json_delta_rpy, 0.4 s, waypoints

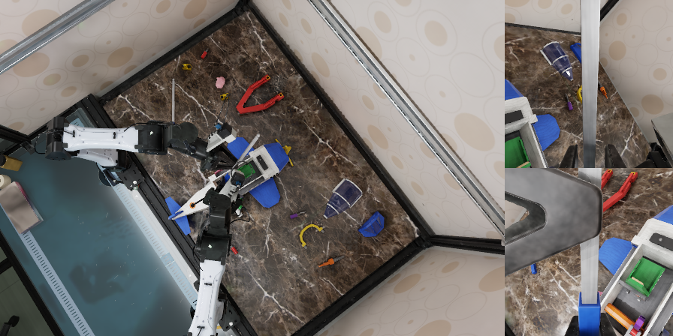R 268 -4 244, 49 62 -61, 51 -77 -38, 13. L 319 18 300, 51 -77 -38, -49 -62 61, 20. Camera 262 -157 1346, 9 12 -99, 81 -59 0

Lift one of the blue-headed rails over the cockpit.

{"right": {"position": {"x": 1.9, "y": -1.3, "z": 3.8}, "rotation": {"roll": 0.0, "pitch": -0.4, "yaw": -0.4}, "grip": 0.10}, "left": {"position": {"x": -0.1, "y": 0.1, "z": 1.2}, "rotation": {"roll": -0.1, "pitch": -0.1, "yaw": 0.2}, "grip": 0.21}}
